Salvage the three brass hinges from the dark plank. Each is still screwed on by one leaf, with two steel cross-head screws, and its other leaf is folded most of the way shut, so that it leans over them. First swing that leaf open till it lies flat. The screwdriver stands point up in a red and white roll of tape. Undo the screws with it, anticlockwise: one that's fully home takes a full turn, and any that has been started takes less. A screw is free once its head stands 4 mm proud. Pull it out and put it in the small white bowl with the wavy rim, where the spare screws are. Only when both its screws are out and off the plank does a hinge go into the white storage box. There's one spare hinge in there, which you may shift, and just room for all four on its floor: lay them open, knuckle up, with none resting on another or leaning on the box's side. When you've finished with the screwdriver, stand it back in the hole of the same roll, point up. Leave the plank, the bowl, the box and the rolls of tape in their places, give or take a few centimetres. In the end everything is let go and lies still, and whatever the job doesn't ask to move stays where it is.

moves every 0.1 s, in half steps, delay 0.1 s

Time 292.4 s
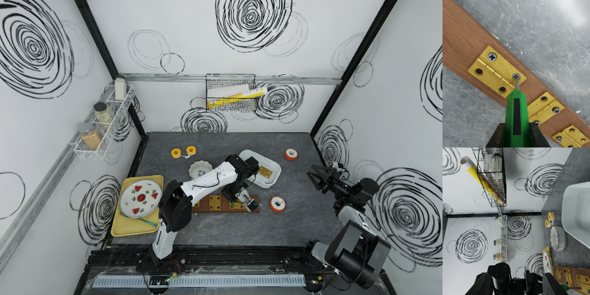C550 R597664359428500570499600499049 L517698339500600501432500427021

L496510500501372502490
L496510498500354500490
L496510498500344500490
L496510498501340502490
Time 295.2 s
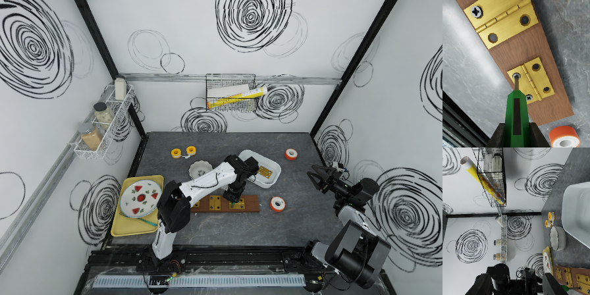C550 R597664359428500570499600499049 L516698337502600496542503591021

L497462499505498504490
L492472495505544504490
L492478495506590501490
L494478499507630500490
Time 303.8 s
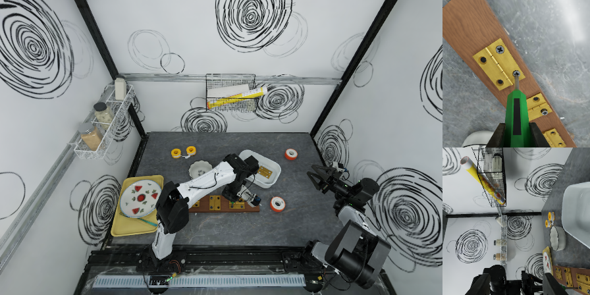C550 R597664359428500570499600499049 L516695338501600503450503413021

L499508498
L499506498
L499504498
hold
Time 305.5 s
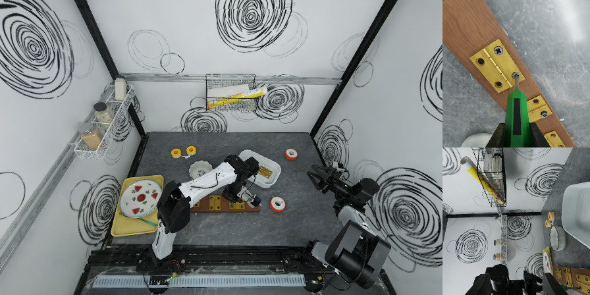C550 R597664359428500570499600499049 L516697338499600502450501413021

L497510499495500503490
L497510499
L497508499
L497508499
L499508498
L499508498
L497508499
L497508499
L497508499
L499508498
L499508498
L499508498
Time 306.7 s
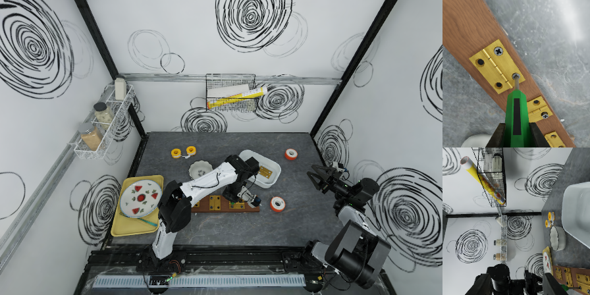C550 R597664359428500570499600499049 L517698339499600502450501413021

L499508498
L499508498
L498508501498498501490
L496510505
L495510503497452499490
L496510500497406499490
L497510499499368498490
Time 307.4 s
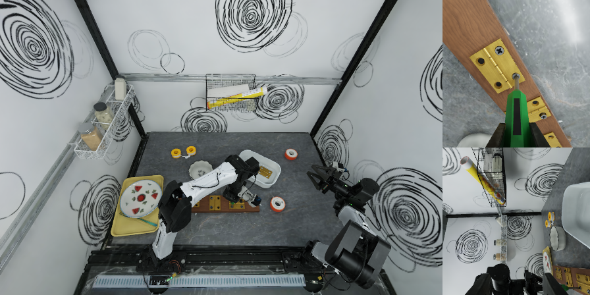C550 R597664359428500570499600499049 L517698339499600502459501409021

L496510498499348498490
L496510498497340499490
L496510498498334501490
L496510498498332501490
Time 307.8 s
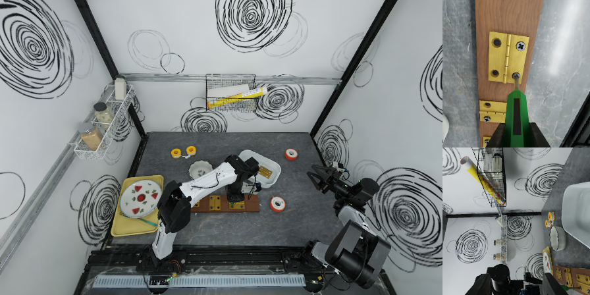C550 R597664359428500570499600499049 L516698339498600501526501403021

L496510498498330501490
L497510499498330501490
L496510500499330503490
L496510500499330503490
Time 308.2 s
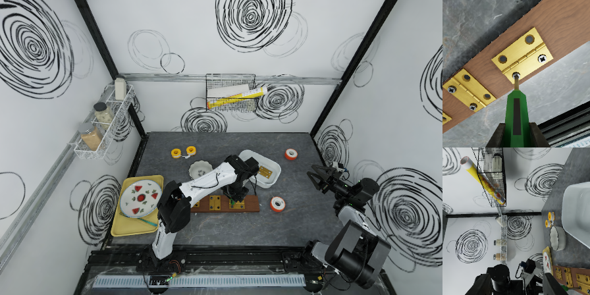C550 R597664359428500570499600499049 L515698338498600499587501451021

L496512500499330503490
L497512502500330504490
L498512501500330504490
L498512501500330504490
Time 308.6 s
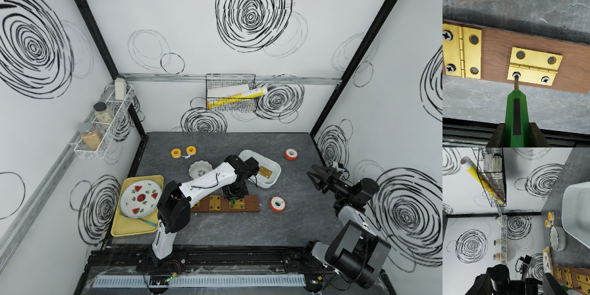C550 R597664359428500570499600499049 L515697338500600497595501530021

L499512503500330504490
L498512501500378504490
L498512501500424504490
L497512502500462504490
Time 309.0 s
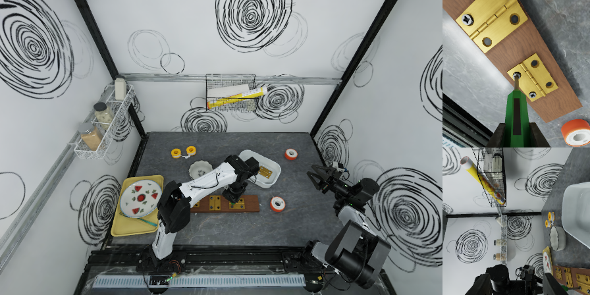C550 R597664359428500570499600499049 L516697337501600497553502585021

L496512500500480504490
L496512500502490506490
L496512500502494506490
L497512499502496506490
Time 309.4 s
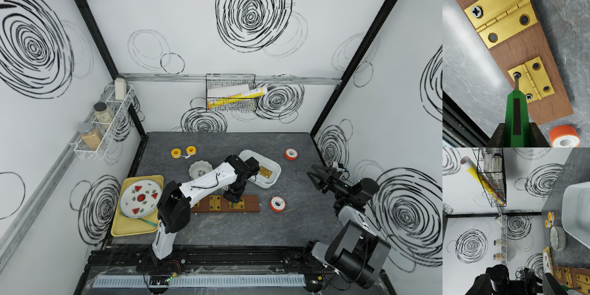C550 R597664359428500570499600499049 L516697337502600497542502591021

L496512500502498506490
L496512500
L496482500
L496450500
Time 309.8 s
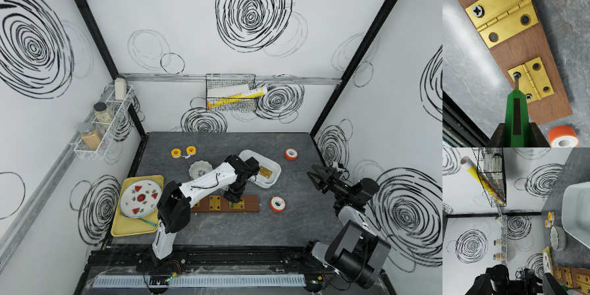C550 R597664359428500570499600499049 L516697337502600497541502591021

L496450500
L492456498
L483474492500546504490
L482484490502590506490
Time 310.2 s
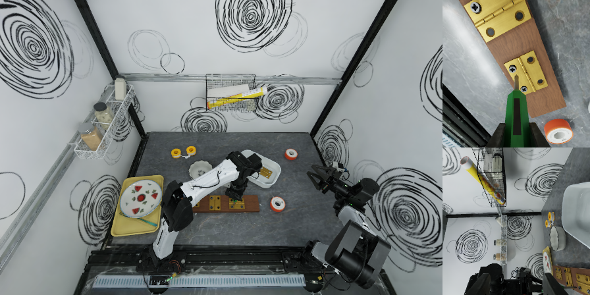C550 R597664359428500570499600499049 L517693338501600497543502590021

L484484494502628503490
L485484495504648502490
L485484495504658502490
L483484496504664502490
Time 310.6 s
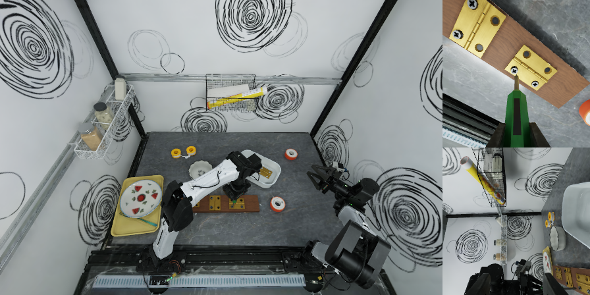C550 R597664359428500570499600499049 L517693338500600496584502555021

L483484496504666502490
L482484497504666502490
L482484497506666501490
L481484500506666501490
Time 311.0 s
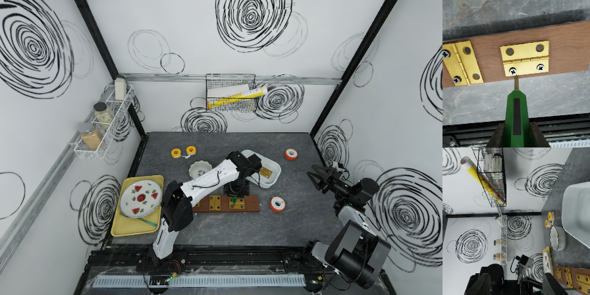C550 R597664359428500570499600499049 L517693338498600497598501480021

L482484502504666500490
L484480505506668498490
L486478504506668498490
L484478505506668498490
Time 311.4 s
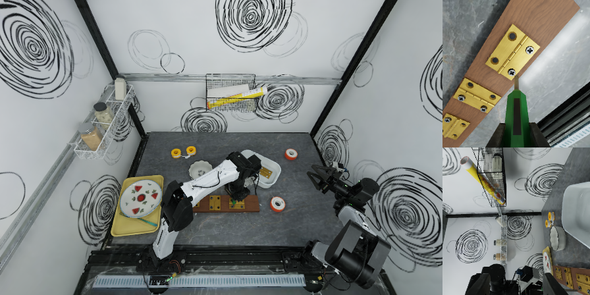C550 R597664359428500570499600499049 L517694338497600497555499416021

L485478507506666498490
L487478509506666498490
L488478510508666497490
L489478512507666496490
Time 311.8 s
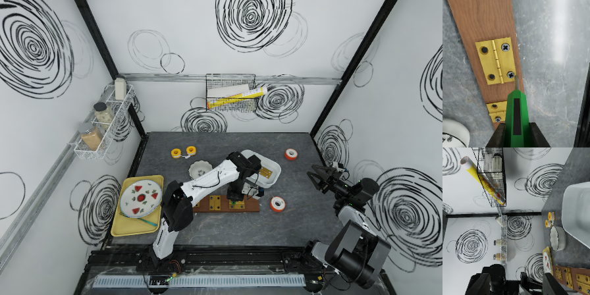C550 R597664359428500570499600499049 L517694337498600498479497402021

L511478514508624495490
L529478515508580495490
L536480515509544496490
L533486510508526497490
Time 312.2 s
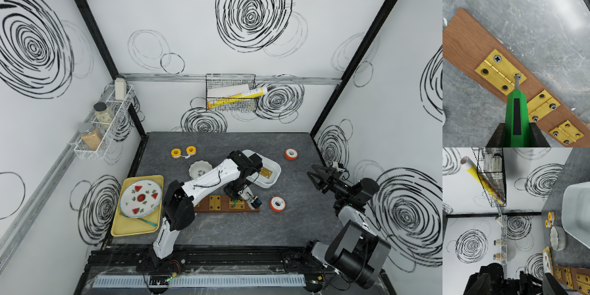C550 R597664359428500570499600499049 L520693338501600499430500428021

L527486502507518500490
L523482502506512498490
L519480504506510498490
L515482505504508500490
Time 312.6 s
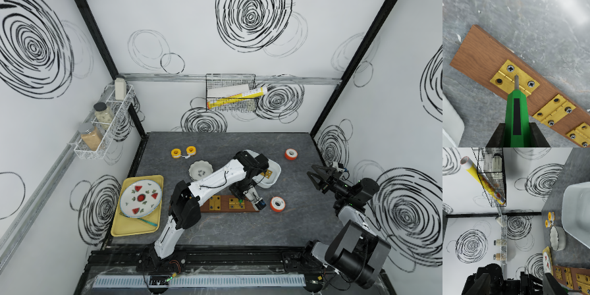C550 R597664359428500570499600499049 L526693339502600500424502435021

L510484505506506501490
L504492502506506501490
L497496499506504501490
L496498500504504500490
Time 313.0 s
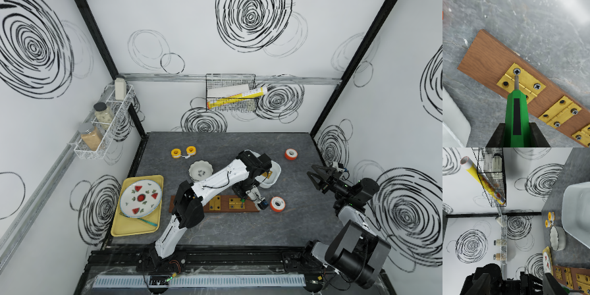C550 R597664359428500570499600499049 L528693339502600501423502436021

L494496502506504498490
L498488504508502497490
L499482506507502496490
L499476506508502495490
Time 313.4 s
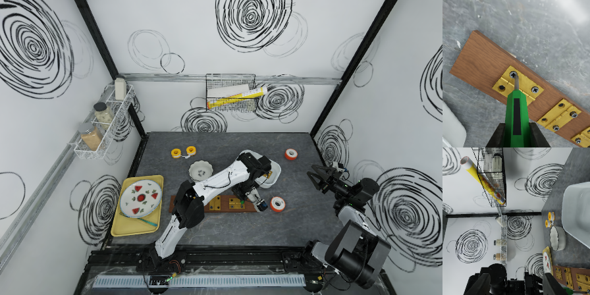C550 R597664359428500570499600499049 L528696339501600499423500436021

L498476504508502495490
L498476504507502496490
L495474503508502497490
L496474505508502497490
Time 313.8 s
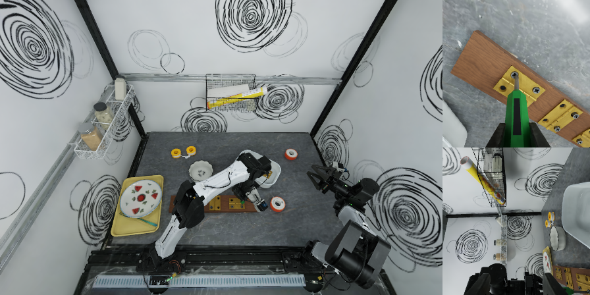C550 R597664359428500570499600499049 L528697339501600500423501436021

L497474502508502497490
L497474502508502497490
L497474502508502497490
L496474505508502497490
L496474505508502497490
L495474503507502496490
L497474502507502496490
L497474502507502496490
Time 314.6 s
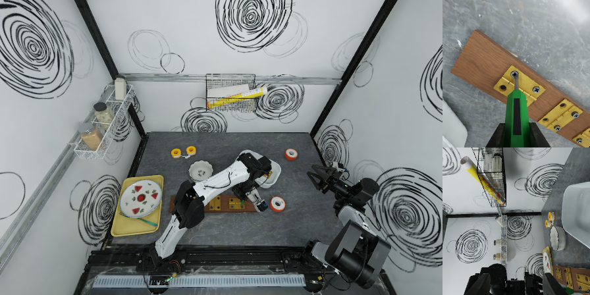C550 R597664359428500570499600499049 L528697339500600500423501436021

L497474502507502496490
L497474502507502496490
L497474502507502496490
L497474502507502496490
L498478501504502495490
L500484500
L500492500
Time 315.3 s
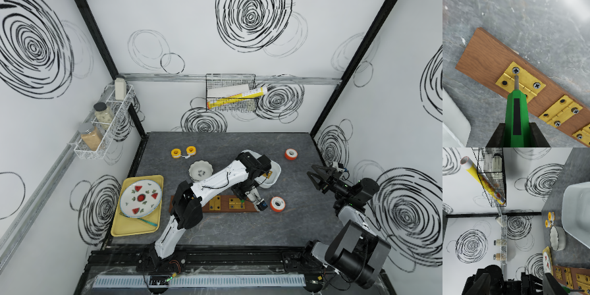C550 R597664359428500570499600499049 L528694339502600503423503437021

L500496500
L500496500
L502500499
L505506497498502501490
L507512496498502504490
L507514493
L507514496
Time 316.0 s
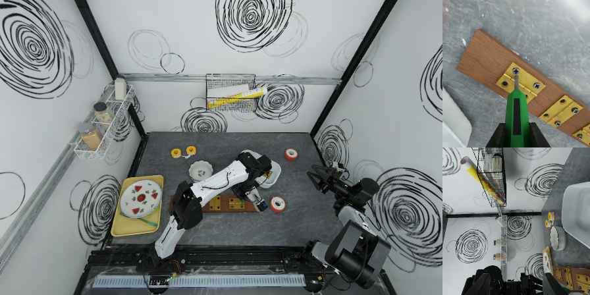C550 R597664359428500570499600499049 L528694339502600503422503438021

L504514500
L501514502
L502514503
L502514503
L502514503
L502514503
L502514503
L501514502
L501514502
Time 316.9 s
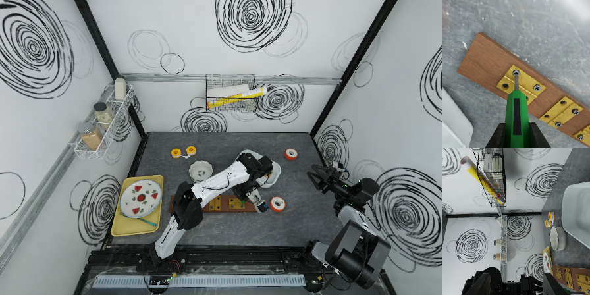C550 R597664359428500570499600499049 L529694338502600503421503438021

L498512501
L498508501
L498508501
L498508501
L498508501
L498508501
L498508501
L498508501
L498506501
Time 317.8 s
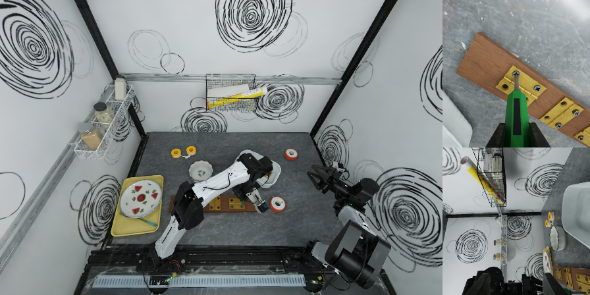C550 R597664359428500570499600499049 L529695338501600502421503438021

L498504501
hold
hold
hold
L499502503
L498504504
L499504503
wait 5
L499502503
L498504504
L499504506
L499506506498500501490
L499508506
L500508504
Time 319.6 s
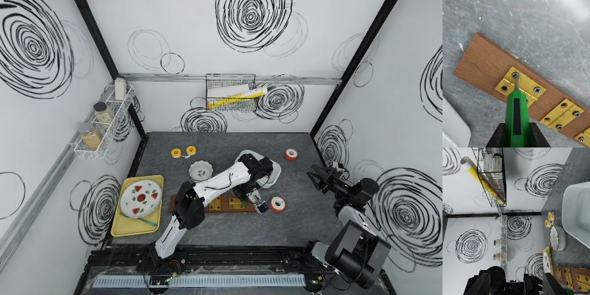C550 R597664359428500570499600499049 L529696338500600501421501438021

L500504504
L500506504498500501490
L500512504498500504490
L500518504
L500518504
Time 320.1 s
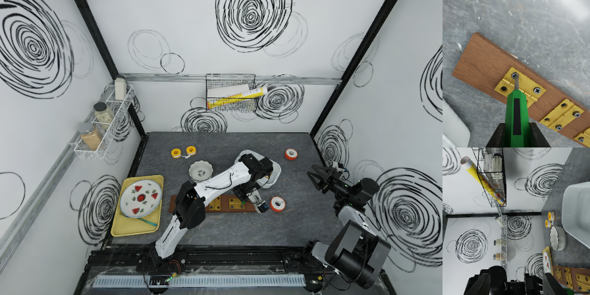C550 R597664359428500570499600499049 L529697338500600501421500438021

L499518503
L499518503
L499518503
L499518503
L499518503
L499518503
L499518503
L499518503
L499496503
L499476503
L499476503
L496478500
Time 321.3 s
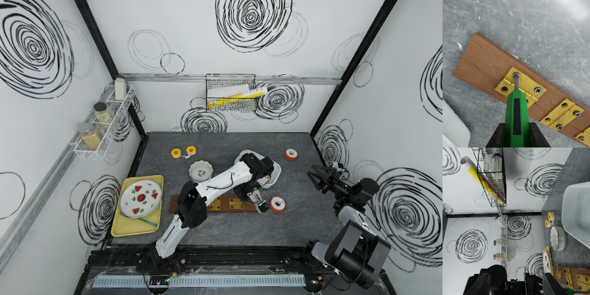C550 R597664359428500570499600499049 L529697339499600500421499438021

L488478496502500496490
L484480498506500491490
L486478497505500490490
L489472498505500490490
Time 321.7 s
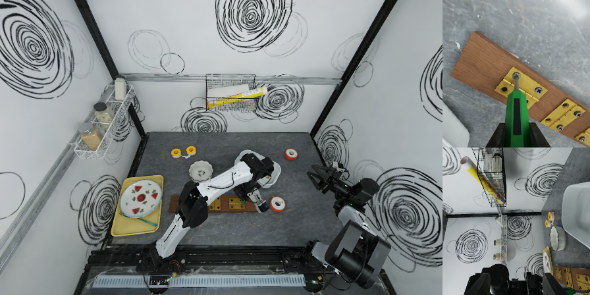C550 R597664359428500570499600499049 L529698339498600501422499438021

L492472498503500493490
L492472498503500493490
L492472498503500493490
L492472498503500493490
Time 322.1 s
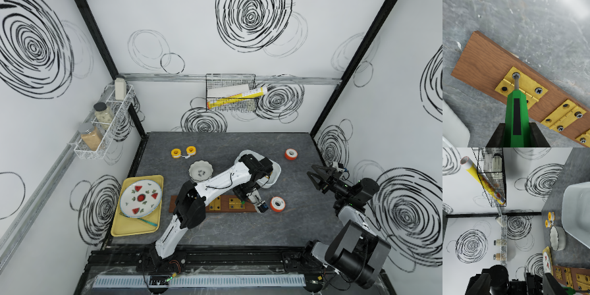C550 R597664359428500570499600499049 L529698339499600501421500438021

L492472498
L492472498
L492472498
L494472499
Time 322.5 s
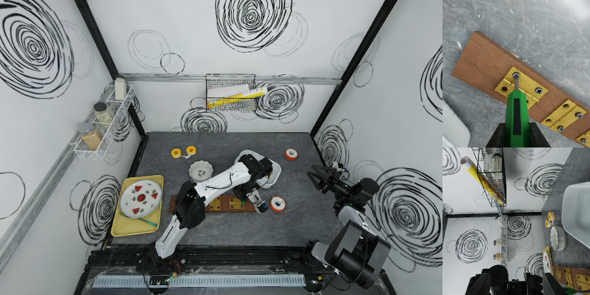C550 R597664359428500570499600499049 L529698339500600502421501438021

L494474499
L494478499
L496484498
L498486494
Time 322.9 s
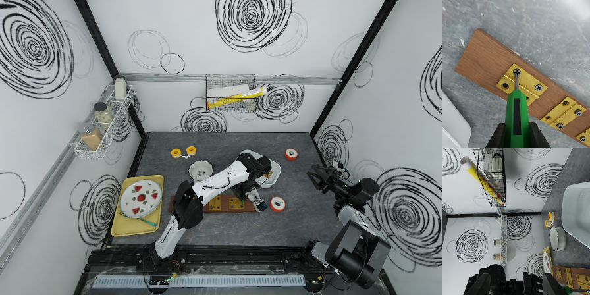C550 R597664359428500570499600499049 L528696339502600502422503438021

L498486494
L500488496
L500488496
L500488496
L500488496
L500488496
L500490496
L502490496
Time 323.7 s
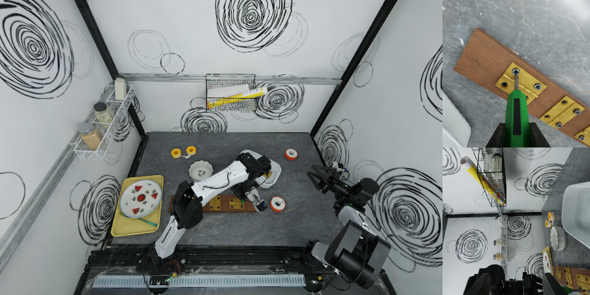C550 R597664359428500570499600499049 L528695339502600502422503438021

L502494496
L503498498
L503498498
L503498498
L507504496498498501490
L508508495499494503490
L510510494499494503490
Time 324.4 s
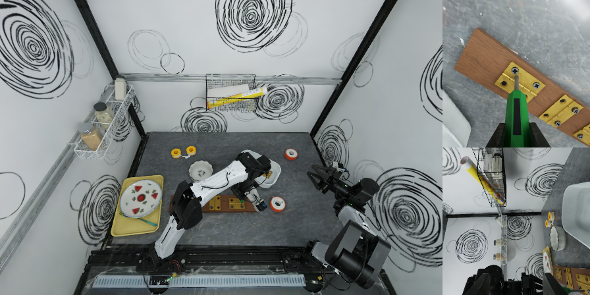C550 R597664359428500570499600499049 L527694339502600502422503438021

L509510496499494503490
L509510499
L509510499
L509508499
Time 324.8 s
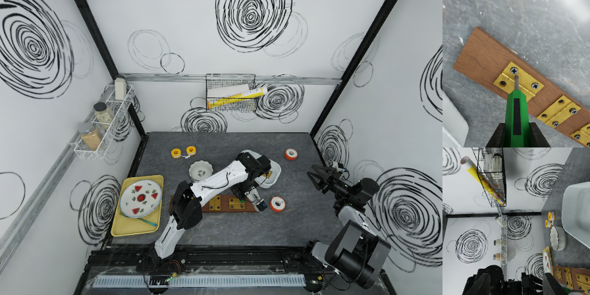C550 R597664359428500570499600499049 L527694339501600502423502436021

L509508499
L509508499
L512510500
L512510500
L512508500
L512510500
L512510500
L512508500
L512508500
L512510500
L512508500
L512510500
L512508500
L512510500
L512510500
L512510500
L512508500
L512508500
L510510501
L509512499
L509512499
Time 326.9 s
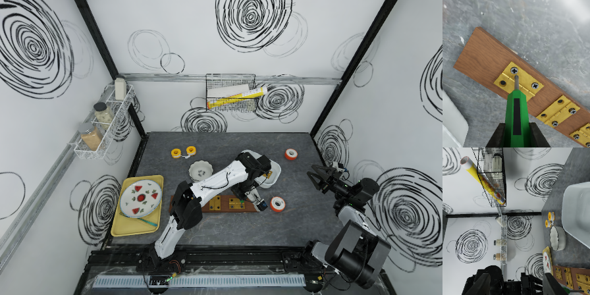C550 R597664359428500570499600499049 L527694339502600502424503435021

L509512499
L512516500
L515522497498500504490
L515522497
L515522497
L513522499
L512520500
L512520500
L510520501
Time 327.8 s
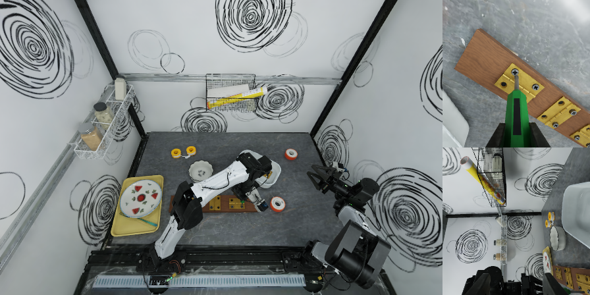C550 R597664359428500570499600499049 L528694338502600502424503436021

L510522501
L510522501
L510522501
L510522501
L510522501
L510520501
L509518499
L505510497
